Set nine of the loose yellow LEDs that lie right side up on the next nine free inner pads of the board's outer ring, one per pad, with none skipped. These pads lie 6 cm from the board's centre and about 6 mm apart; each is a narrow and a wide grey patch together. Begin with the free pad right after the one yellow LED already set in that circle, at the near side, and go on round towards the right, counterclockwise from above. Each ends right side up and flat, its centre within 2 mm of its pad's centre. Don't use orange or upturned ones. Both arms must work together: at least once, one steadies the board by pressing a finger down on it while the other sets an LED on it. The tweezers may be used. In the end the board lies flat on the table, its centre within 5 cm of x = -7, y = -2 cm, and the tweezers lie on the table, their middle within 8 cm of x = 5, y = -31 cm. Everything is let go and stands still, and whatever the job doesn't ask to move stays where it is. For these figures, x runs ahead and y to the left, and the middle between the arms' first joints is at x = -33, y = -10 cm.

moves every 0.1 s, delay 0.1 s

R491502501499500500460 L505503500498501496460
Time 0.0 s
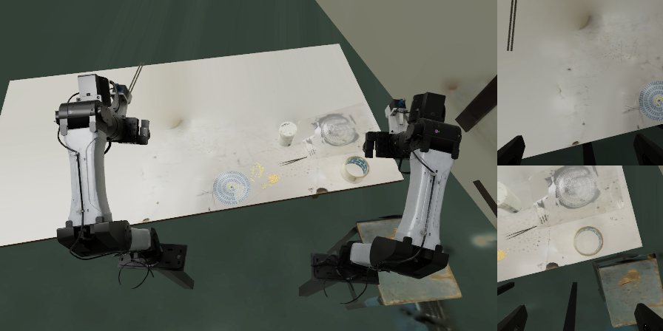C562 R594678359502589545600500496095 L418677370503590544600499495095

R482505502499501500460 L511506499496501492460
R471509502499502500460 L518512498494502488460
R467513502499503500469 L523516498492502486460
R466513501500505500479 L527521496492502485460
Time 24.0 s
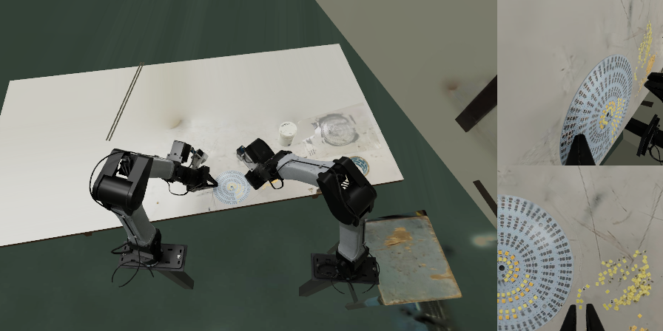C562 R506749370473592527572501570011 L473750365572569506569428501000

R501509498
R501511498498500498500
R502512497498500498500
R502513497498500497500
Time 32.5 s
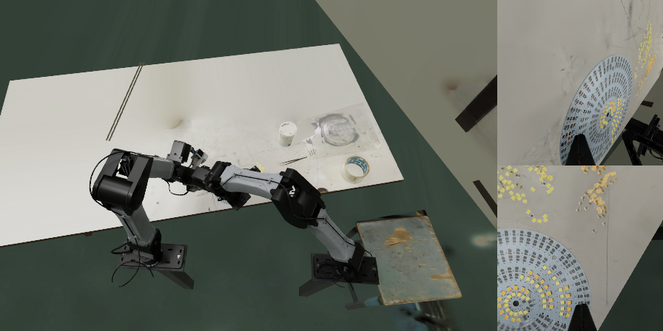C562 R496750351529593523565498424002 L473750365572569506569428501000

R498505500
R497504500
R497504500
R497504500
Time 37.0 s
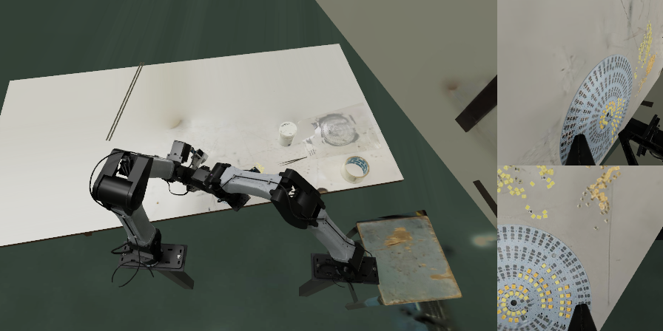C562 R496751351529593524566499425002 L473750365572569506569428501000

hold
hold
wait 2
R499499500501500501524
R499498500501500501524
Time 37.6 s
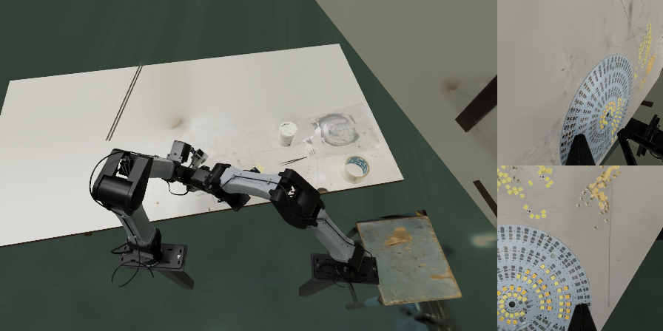C562 R496751351529593524566499425010 L473750365572569506569428501000

R496485502502500504514
R494472503504500507500
R492464504505500509500
R491456504506500511500
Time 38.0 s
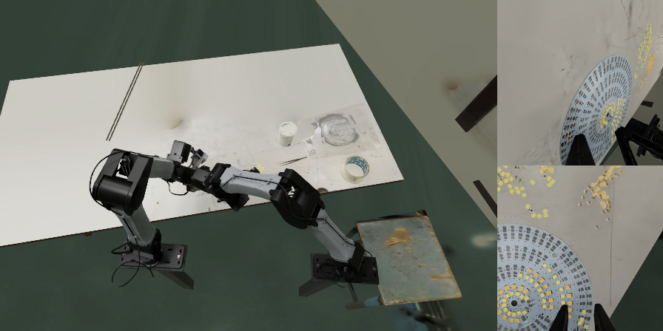C562 R495750351527593525566501425025 L473750365572569506569428501000

R495461508505492509500
R499471511503485505500
R505481515502478502500
R507486520502474500500
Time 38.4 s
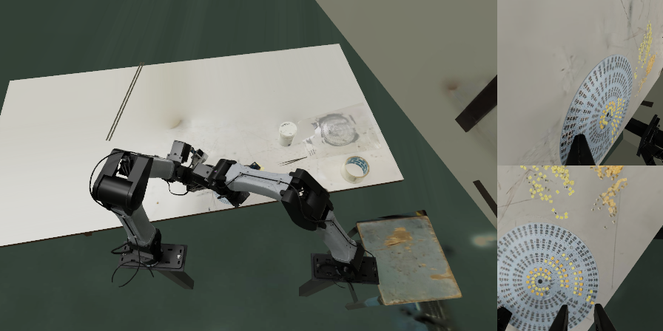C562 R494743352519594529573506432025 L473750365572569506569428501000

R509485526502473500500
R507482531503472501500
R506482532504471502500
R506482531504470501500
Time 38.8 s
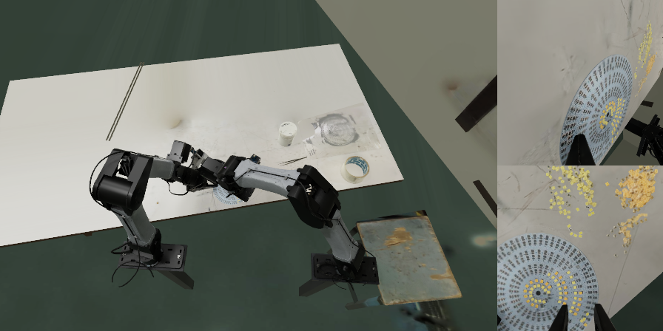C562 R499744358515594531587502451025 L473750365572569506569428501000

R506484531503470501500
R504484531503470502500
R504485529503470502500
R503485528503469503500
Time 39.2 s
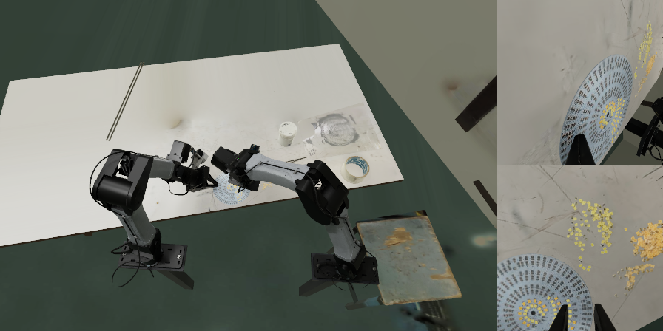C562 R503744366510594533597499475025 L473750365572569506569428501000

R501485526503469503500
R500485526503469503500
R498485523503469503500
R497485521504469503500
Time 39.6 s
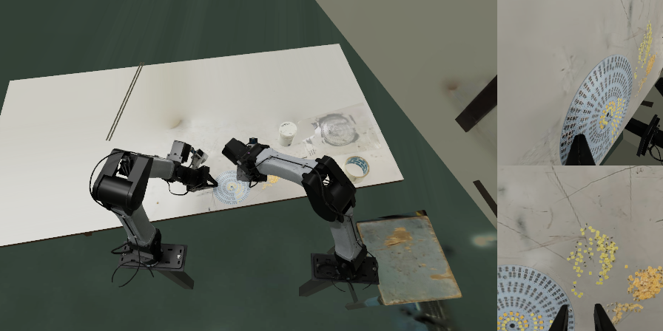C562 R507745373504595532600496501025 L473750365572569506569428501000

R498489516504477504500
R498492513504484505500
R498493511504491506500
R497491510505494506500
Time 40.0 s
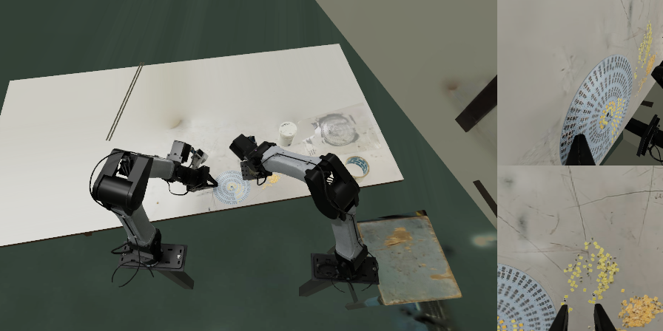C562 R509748375499595531598495519025 L473750365572569506569428501000

R496490510505496507500
R496490509505497507500
R497490510505498507500
R496489510505499506500
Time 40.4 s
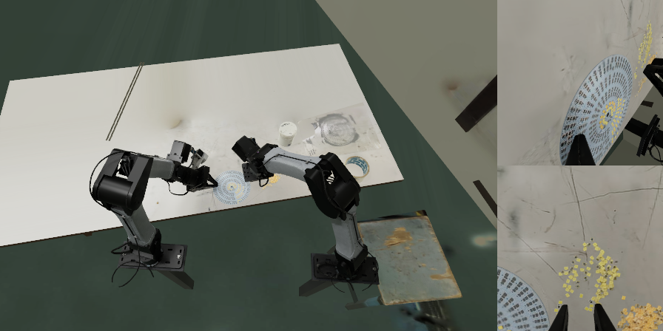C562 R510751375498595531598495521025 L473750365572569506569428501000

R495488509505499506500
R494487509505499506500
R495488508505499506500
R495487508504499506500
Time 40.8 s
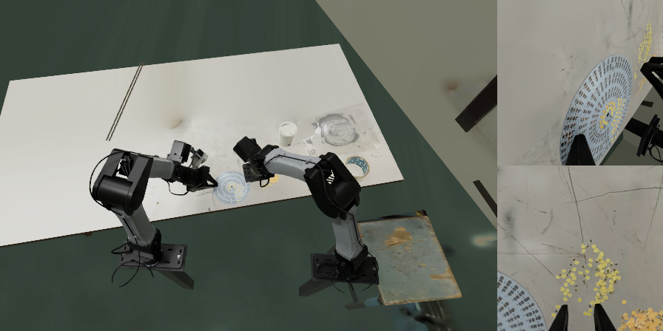C562 R510751375498595531598495521025 L473750365572569506569428501000

R495486508504499505500
R495485508504499505500
R495485508504499505500
R495485508504499505500
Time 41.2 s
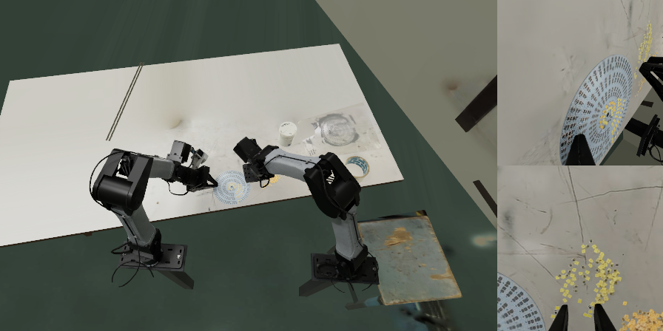C562 R510751375497595532598496521025 L473750365572569506569428501000

R496488506503499504500
R498494503502499502500
hold
R500502498
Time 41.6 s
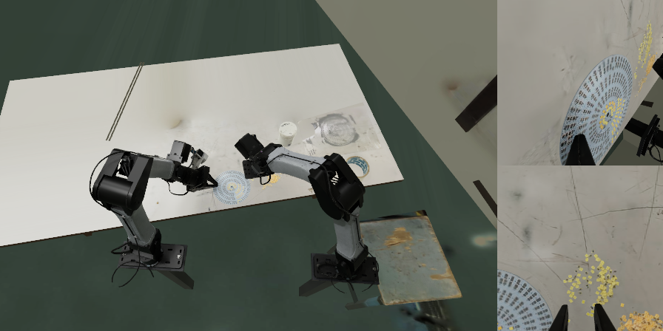C562 R509747377493593535598500522025 L473750365572569506569428501000

R501502498
hold
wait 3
R499503501501500501484
R498506503502500502484
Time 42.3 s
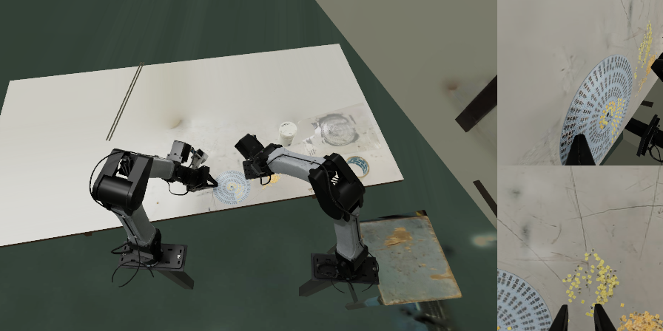C562 R509748377493593535598499522017 L473750365572569506569428501000

R499507502502500502492
R498506502
R498505502501500501500
R498504503
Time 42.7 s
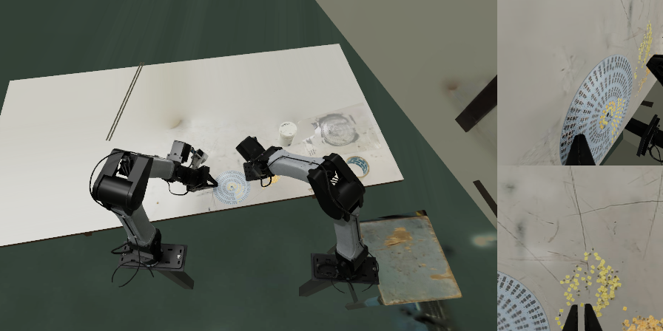C562 R509750377492593536598500522008 L473750365572569506569428501000

R499505502500500499500
R500506501
R500508500
R500508500
R501509500498500498500
R502509500
R501509500
R501509500
R501509500
R501509500
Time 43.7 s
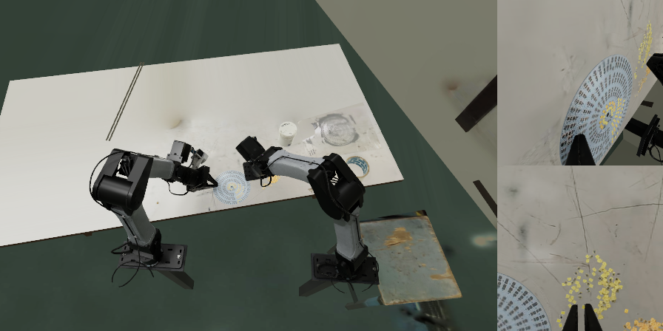C562 R509750377492593536598500522008 L473750365572569506569428501000

R500508500
R500504501
hold
hold
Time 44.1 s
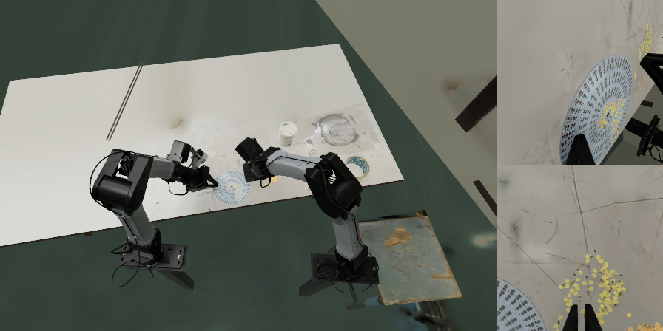C562 R509752377493594535598499522008 L473750365572569506569428501000

hold
hold
R500500500500500500495
R500500500500500500495
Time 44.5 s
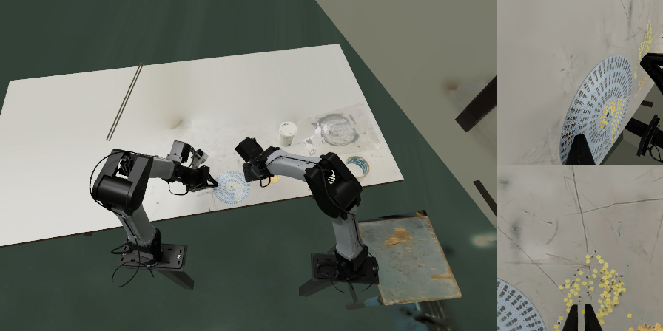C562 R509752377493594535598499522004 L473750365572569506569428501000

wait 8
R498487503503500503500
R496473505506500505500
R494464507508500507500
R493454508509500508500
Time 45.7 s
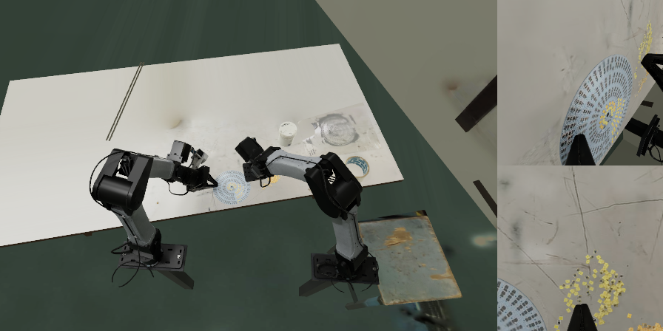C562 R509750377492593536598500522002 L473750365572569506569428501000

R493460502507508507500
R494471496504516504500
R494481489502523502500
R494486483501526501500
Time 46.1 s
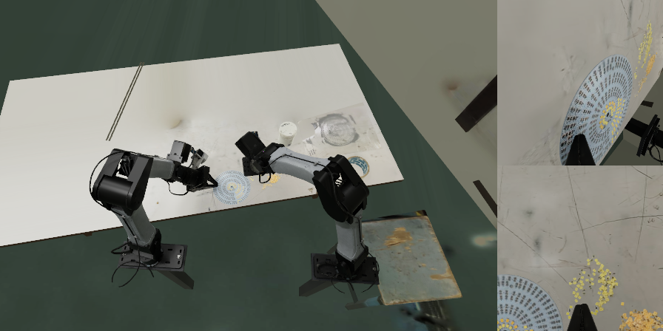C562 R507742378491591540599504512002 L473750365572569506569428501000

R494491479500528500500
R498496478499529499500
R500499477498531498500
R501500475498531498500
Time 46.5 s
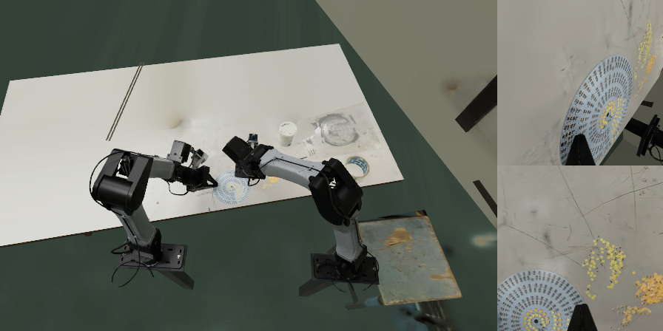C562 R502740372500592540599505488002 L473750365572569506569428501000

R501500474498531497500
R501500472499531497500
R502500473499531496500
R503501472498531496500
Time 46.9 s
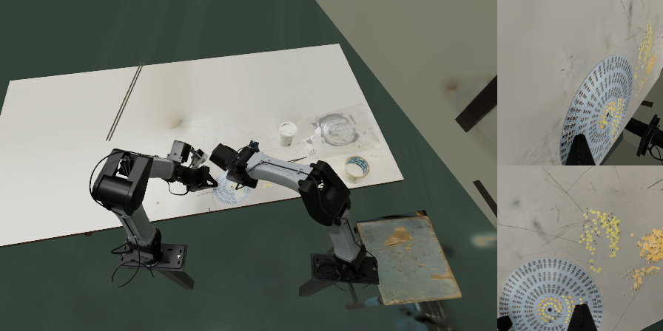C562 R499740365510593536592505461002 L473750365572569506569428501000

R505501474498531496500
R506501475498531496500
R507501476498530495500
R507502476497530495500
